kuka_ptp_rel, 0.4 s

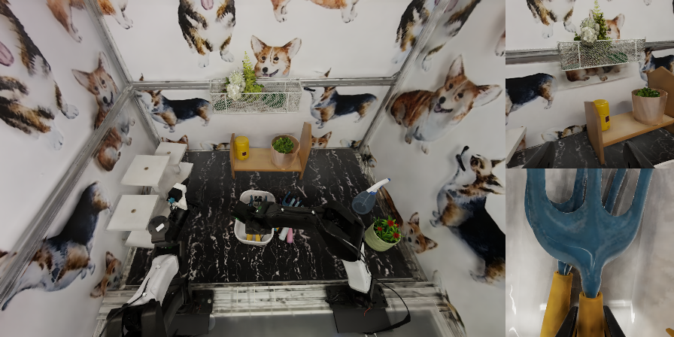R joints 58 118 83 -45 19 59, 262 32 40, 36 -3 -93, -4 -100 2, 21. L joints 7 55 14 56 27 0, 312 258 285, 91 -35 23, -34 -93 -10, 56. Camera -114 66 872, 64 -2 -76, -3 -100 0

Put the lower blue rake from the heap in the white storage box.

R: PTP_REL {A1 -0.06, A2 1.11, A3 -1.79, A4 2.59, A5 -0.17, A6 -0.01}
R: GRIP(33.0)
L: GRIP(56.0)
